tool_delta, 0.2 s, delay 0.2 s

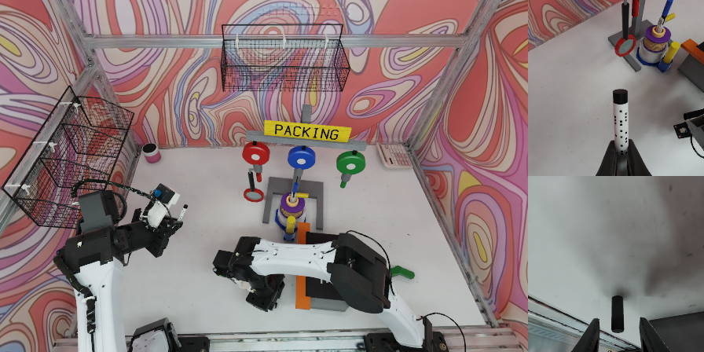R 28 838 231, 27 95 -14, 48 -1 88, 34. L -209 615 347, 49 62 61, 78 0 -62, 9. Camera 872, 0 78 63, 100 0 0

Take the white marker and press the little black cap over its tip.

R502499511501504500501 L501501499500501500491
